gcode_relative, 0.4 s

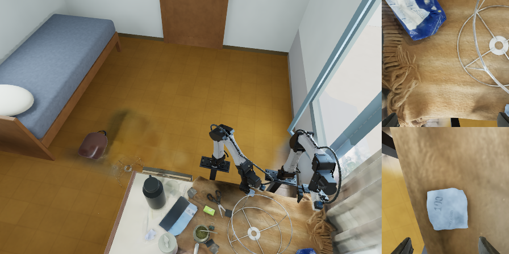R 150 10 48, 6 31 -95, 96 -26 -2, 64. L 270 275 305, 47 0 -88, 0 -100 -1, 93. Camera 787 -227 1500, -58 -13 -81, -22 97 0

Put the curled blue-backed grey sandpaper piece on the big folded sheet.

T1 G91 G1 X2.0 Y11.7 Z-14.2 A0.1 B-0.3 C-0.3 S63.3
